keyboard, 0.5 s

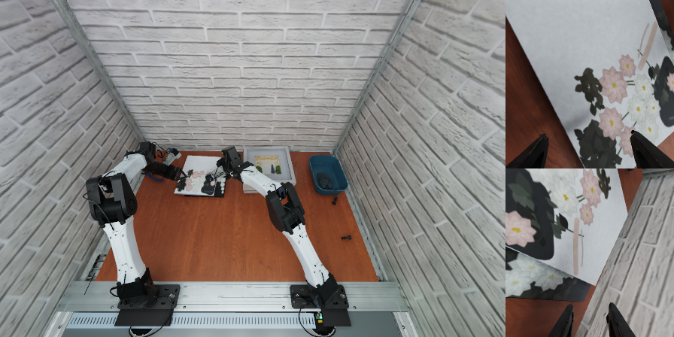R -161 704 583, -56 61 57, -40 -79 46, 33. L -374 738 556, 45 83 33, 84 -28 -47, 76. Camera 802, 1 78 63, 100 -1 0

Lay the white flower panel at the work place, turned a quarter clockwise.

R> f1 x1 L> x1
